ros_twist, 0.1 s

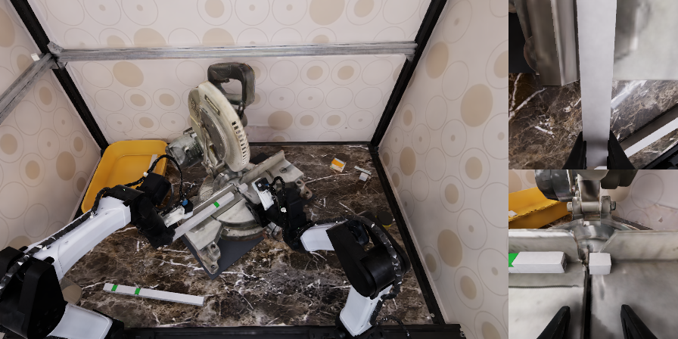R 389 -67 105, 70 60 -38, 65 -76 -2, 48. L 257 195 111, 9 -11 -99, -76 -65 0, 20. Camera -129 -65 882, 64 0 -77, -1 -100 -1

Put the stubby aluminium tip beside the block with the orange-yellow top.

right_twist: {linear: {x: 0.096, y: 0.076, z: -0.042}, angular: {x: -0.02, y: 0.00, z: -0.05}}
right_gripper: {position: 0.048}
left_twist: {linear: {x: -0.012, y: 0.015, z: 0.007}, angular: {x: -0.02, y: -0.09, z: -0.01}}
left_gripper: {position: 0.042}
